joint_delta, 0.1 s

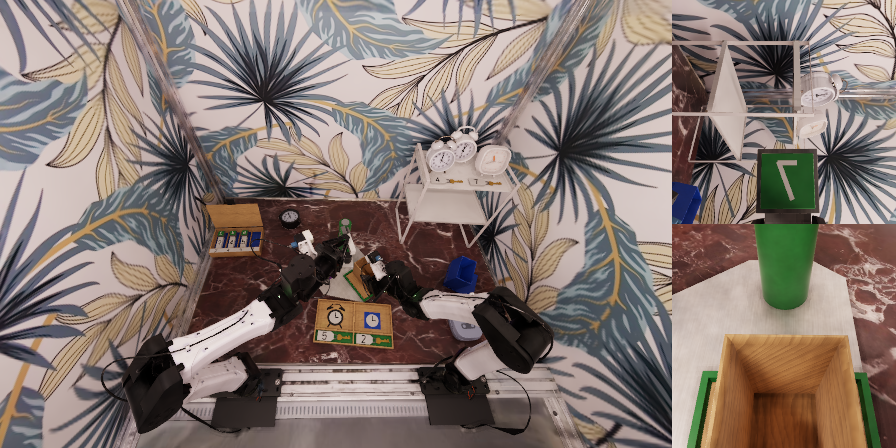R joints 36 89 31 24 1 0, 324 -77 70, 67 47 -57, 57 -82 0, 53. L joints -48 66 43 23 -12 -90, 296 25 314, 80 -60 -3, 2 -2 100, 20. Camera -94 68 887, 62 -3 -79, -1 -100 3

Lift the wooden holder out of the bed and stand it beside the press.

R505452528422508505485 L500500500500500500486
